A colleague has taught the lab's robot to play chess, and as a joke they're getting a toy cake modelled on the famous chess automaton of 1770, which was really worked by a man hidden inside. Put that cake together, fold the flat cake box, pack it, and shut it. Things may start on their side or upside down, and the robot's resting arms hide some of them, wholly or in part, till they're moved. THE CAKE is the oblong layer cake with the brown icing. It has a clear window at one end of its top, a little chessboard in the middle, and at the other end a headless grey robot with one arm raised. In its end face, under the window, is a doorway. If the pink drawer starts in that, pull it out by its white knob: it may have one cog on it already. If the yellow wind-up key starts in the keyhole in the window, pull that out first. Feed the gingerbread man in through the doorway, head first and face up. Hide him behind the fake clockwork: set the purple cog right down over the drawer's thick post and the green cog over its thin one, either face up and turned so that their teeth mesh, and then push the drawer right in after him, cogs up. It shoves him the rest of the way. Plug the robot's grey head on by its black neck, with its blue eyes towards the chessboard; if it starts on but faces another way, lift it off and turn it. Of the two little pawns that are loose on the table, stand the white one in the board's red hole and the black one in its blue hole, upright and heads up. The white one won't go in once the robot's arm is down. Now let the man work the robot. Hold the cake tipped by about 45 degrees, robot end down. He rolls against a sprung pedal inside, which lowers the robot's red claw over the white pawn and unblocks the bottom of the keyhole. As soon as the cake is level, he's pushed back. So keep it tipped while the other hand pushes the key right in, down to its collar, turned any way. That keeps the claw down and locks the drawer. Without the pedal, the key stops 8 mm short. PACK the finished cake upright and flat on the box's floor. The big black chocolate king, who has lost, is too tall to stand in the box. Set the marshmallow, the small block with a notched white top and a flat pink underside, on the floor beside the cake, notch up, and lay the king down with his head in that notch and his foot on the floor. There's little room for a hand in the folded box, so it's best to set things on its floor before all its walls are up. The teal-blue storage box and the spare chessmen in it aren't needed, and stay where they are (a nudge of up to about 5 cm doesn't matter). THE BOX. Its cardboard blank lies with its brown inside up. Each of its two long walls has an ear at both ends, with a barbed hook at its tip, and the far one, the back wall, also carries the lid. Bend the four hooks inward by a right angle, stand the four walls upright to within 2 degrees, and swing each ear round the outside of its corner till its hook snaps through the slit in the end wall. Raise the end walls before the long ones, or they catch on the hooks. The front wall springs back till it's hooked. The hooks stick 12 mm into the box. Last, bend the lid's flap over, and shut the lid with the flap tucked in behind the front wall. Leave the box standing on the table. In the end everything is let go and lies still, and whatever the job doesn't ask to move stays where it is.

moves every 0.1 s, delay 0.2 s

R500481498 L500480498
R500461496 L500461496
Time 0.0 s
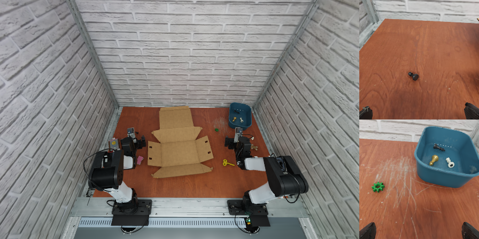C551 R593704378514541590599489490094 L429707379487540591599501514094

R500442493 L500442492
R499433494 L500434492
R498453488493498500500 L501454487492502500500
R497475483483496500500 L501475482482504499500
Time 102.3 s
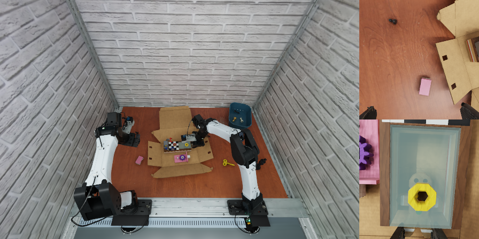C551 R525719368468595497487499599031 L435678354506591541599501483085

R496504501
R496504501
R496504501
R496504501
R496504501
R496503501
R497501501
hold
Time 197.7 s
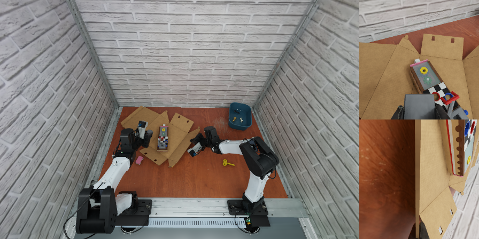C551 R522714375435560546450420534002 L457682371536542583592500460030

R502500495
R502499495
R502499495
R502499495
R502499495
R502499495
R502499495
R502500496
R503500496
R502500497
R502500498
R502500498
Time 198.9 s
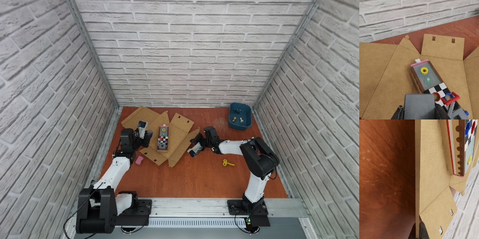C551 R522713375435561546450421534002 L457682371536542583592500460030

R502500498
R502500498
R502500498
R502500498
R502500498
R501500498
R501501499
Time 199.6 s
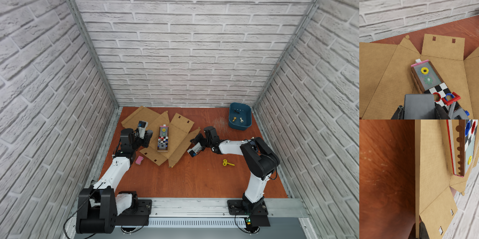C551 R522713374436561546449421535002 L457682371536542583592500460030

R503501491500503500498
R506501483500508500498
R508500477500511500498
R507500477500513500498
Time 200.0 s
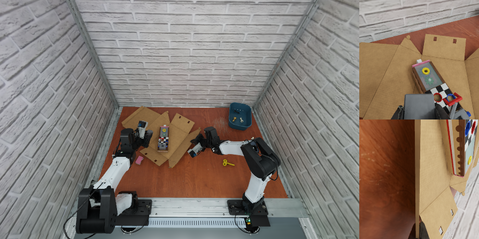C551 R523713373436561547450421536002 L457682371536542583592500460030

R505500478501514500498
R505501479501515501498
R505500480501516501498
R506500481501517501498
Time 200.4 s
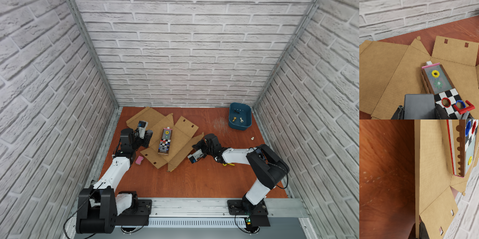C551 R525713363442562553453422541002 L457682371536542583592500460030

R506500482501518501498
R506500482501519501498
R505500482501519501498
R505500482501520501498
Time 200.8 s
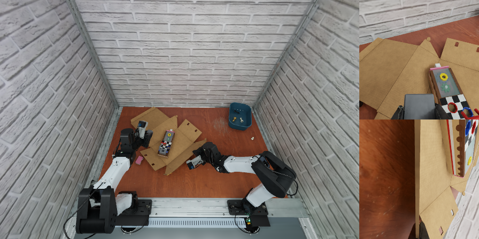C551 R525713354449562559459422547002 L457682371536542583592500460030

R506500483501520501498
R506500483501521501498
R506500483501522501498
R507500483501523501498
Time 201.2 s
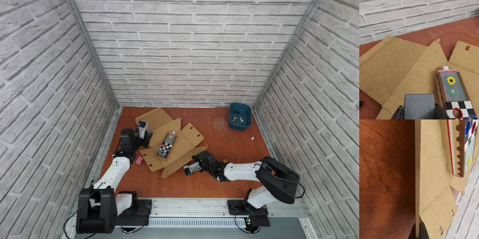C551 R523713343458562566465422552002 L457682371536542583592500460030

R507500484501523501498
R506500484501523501498
R504500485501524500498
R503500485502524501498
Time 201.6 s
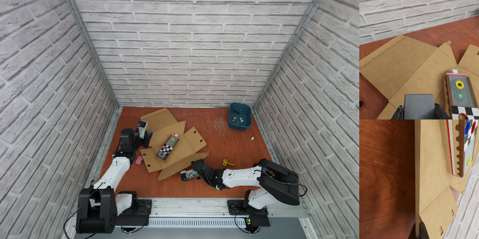C551 R522713336465562570471422555002 L457682371536542583592500460030

R502500488502524501498
R504500491503522501498
R505500494503521501498
R508501500503518501498
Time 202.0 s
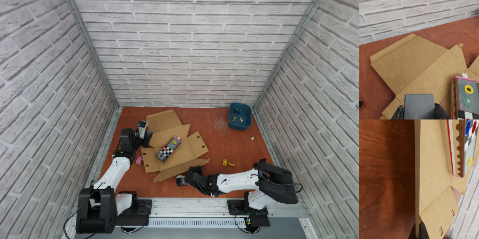C551 R519713327475564573479423560002 L457682371536542583592500460030

R508501502504516501498
R507501503504515501498
R505501502504514501498
R505501502504514501498
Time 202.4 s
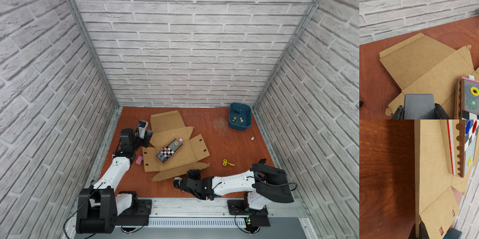C551 R518713324482564574484423562002 L457682371536542583592500460030

R505501501504514501498
R504501501504514501498
R505501504504512500498
R506501506504510500498
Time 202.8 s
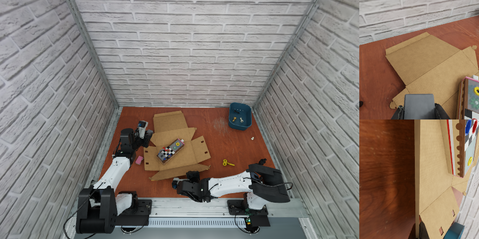C551 R517713322486564575487424563002 L457682371536542583592500460030

R507502508505508500498
R505501508505508501498
R505501508505507501498
R505501508505507501498
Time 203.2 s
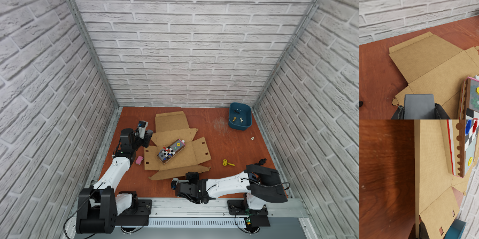C551 R517713321488565575489424564002 L457682371536542583592500460030

R505501508505507501498
R505501508505507501498
R506501508505507501498
R506501509505508501498
R506502509504508500498
R506501508505507500498
R505501508505507501498
R505501508505507501498
R505501509505507501498
R505501508505507501498
R505501508504507501498
R506502508504507500498
R506501508505507501498
R505501508505507501498
R505501508505507501498
R506501508505507501498
R505501508505507501498
R506502508505507500498
R506502509504507500498
R509501510504508500498
R511501511505508501498
R511501511505508501498
R514501512505509501498
R517502513504509500498
R518502514504510500498
R517501513504509501498
R515501513504509501498
R514501513504509501498
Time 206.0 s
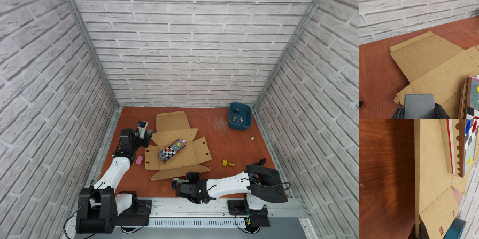C551 R518713321489564576490423563002 L457682371536542583592500460030

R513501512504509501498
R512501512504509501498
R513501512504509501498
R513501512504509501498
R512501512504509501498
R512501512504509501498
R512501512504509501498
R512501512504509501498
R512501512504509501498
R511501511504508501498
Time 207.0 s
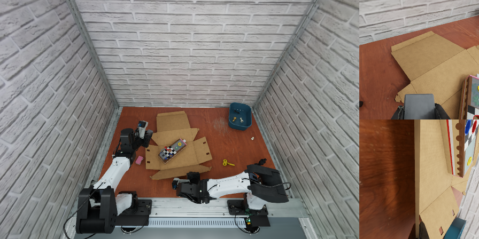C551 R519713321489564576490423563002 L457682371536542583592500460030

R508501508503506500498
R503500504502503500498
R500500502
hold
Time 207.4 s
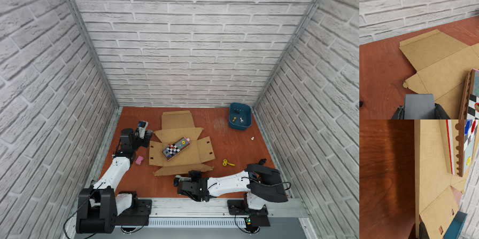C551 R522713324494563578494422563002 L457682371536542583592500460030

hold
hold
hold
hold
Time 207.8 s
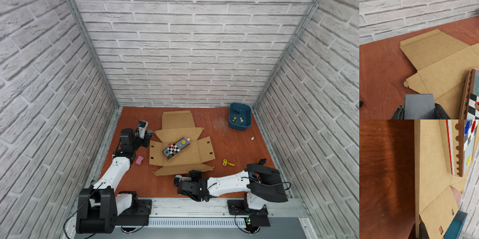C551 R522713324494563578494422562002 L457682371536542583592500460030

hold
hold
hold
hold
hold
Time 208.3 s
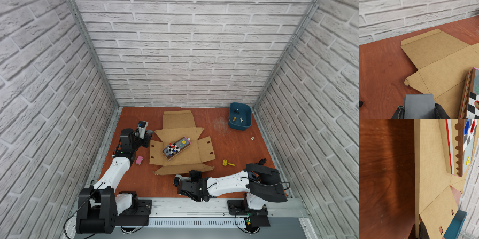C551 R522713324495562578495422562002 L457682371536542583592500460030

hold
R498499500500500500522
R499500500500500500522
R497500499500499500516
R494500495498497501500
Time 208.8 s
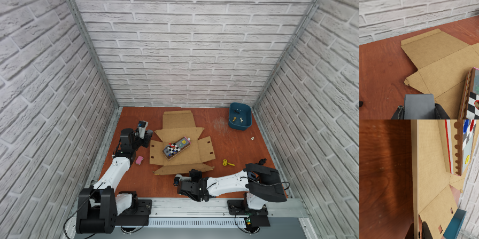C551 R523713325497561579495421561015 L457682371536542583592500460030

R493501494497497501500
R493501493497496501500
R492501493497496501500
R492501493497496501500
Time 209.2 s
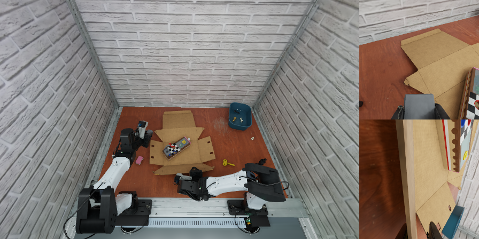C551 R524713326498559581496419559023 L457682371536542583592500460030

R492502493497496501500
R492502493496496501500
R492502493496496501500
R492502493496496501500
R492502493496496501500
R492502492496496501500
R492502493496496501500
R493502493496496501500
R493502494496497501500
R492502493496496501500
R493502493496496501500
R493502493496496501500
R493502494496497501500
R493502494496497501500
R493502493496496501500
R492502493496496501500
R493502493496496501500
R493502494496497501500
R493502493496496501500
R493502493496496501500
R493502493496496501500
R493502494496497501500
R493502494496497501500
R493501495497497501500
R494501495497497501500
R494501495497497501500
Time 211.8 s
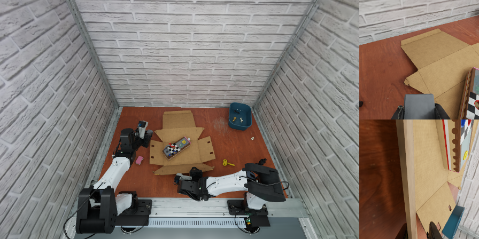C551 R524713326498559580496420559023 L457682371536542583592500460030

R494496488497497501500
R494490481497497501500
R494483477497497502500
R495477477498498503500
R498469483498499503500
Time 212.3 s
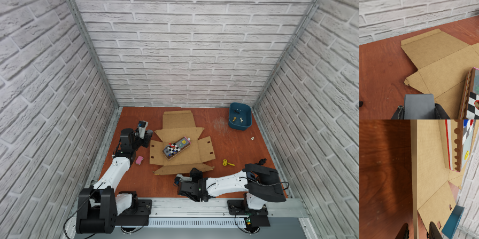C551 R524713324498560580494420560023 L457682371536542583592500460030

R499463488498499502500
R503464491496499500506
R507468491494498497506
R511482493487497492517
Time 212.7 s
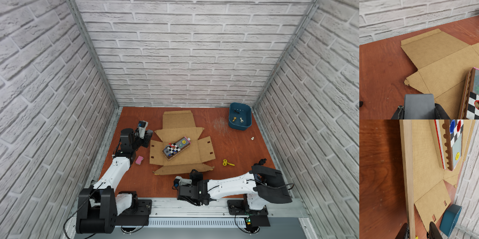C551 R522705320497561580495420560024 L457682371536542583592500460030

R512493495481495488514
R509500500476493487522
R507502503474492487515
R501503504472489489522
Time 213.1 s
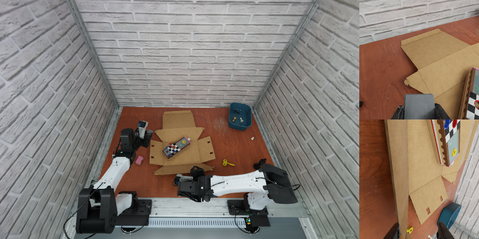C551 R525699320501568574490427567046 L457682371536542583592500460030

R496503503471487490515
R493506504470485491523
R492510503469483492516
R491510503468482495510
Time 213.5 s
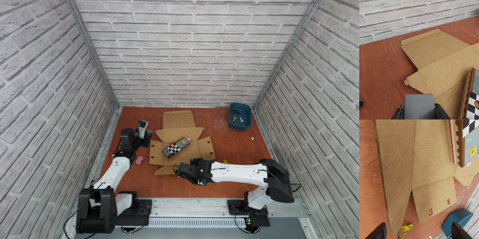C551 R526699326506582556483445582074 L457682371536542583592500460030

R489509504468481498500
R485507505469481502500
R483506505469480505500
R482506505470480508500
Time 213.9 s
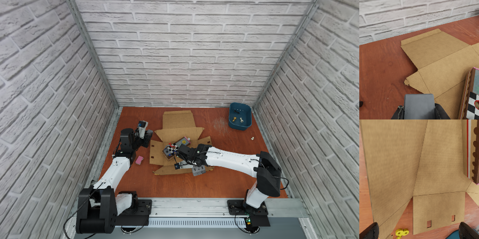C551 R525701333507594534474469591088 L457682371536542583592500460030

R481505505470480510500
R479504505472480514500
R477502506472480516500
R475501506474481520500
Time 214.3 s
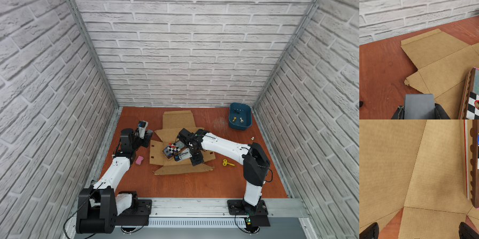C551 R522703342499599511465489593088 L457682371536542583592500460030

R473500508476481522500
R472499508478482524500
R469498509479483526500
R467497510481484529500
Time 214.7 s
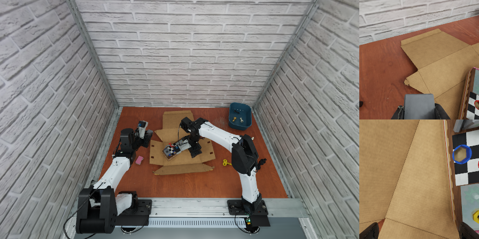C551 R517705352484598491455501589088 L457682371536542583592500460030

R466496510483486529500
R473493501487488523500
R474491498489490520500
R476490496491492518500
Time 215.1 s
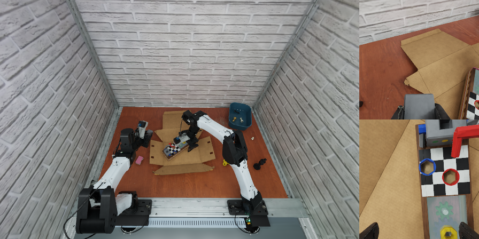C551 R510708362465591477446500584088 L457682371536542583592500460030

R474491498492493517500
R480494495492494514500
R485498493492495511500
R489500491492496509500
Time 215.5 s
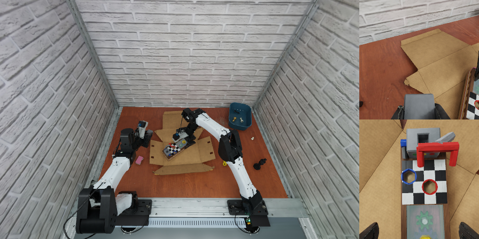C551 R504707366455585472442495581088 L457682371536542583592500460030

R490502491493497508500
R490503492494497507500
R489503493495497507500
R489505494495497508500
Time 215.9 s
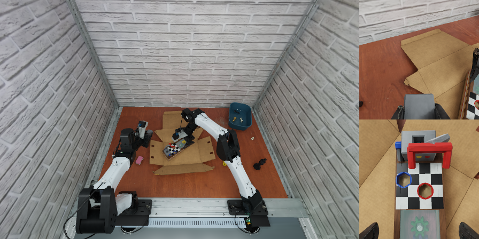C551 R503709366452583470441496581088 L457682371536542583592500460030

R489504494496497508500
R489500494496497508500
R491499493496497507500
R492499491495497506500
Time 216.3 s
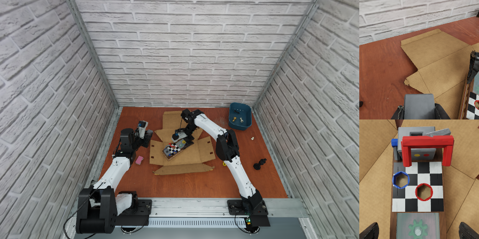C551 R502711367452582469441495580088 L457682371536542583592500460030

R492498491495497506500
R492498491495497506500
R492497492495497506500
R492497492495497507500
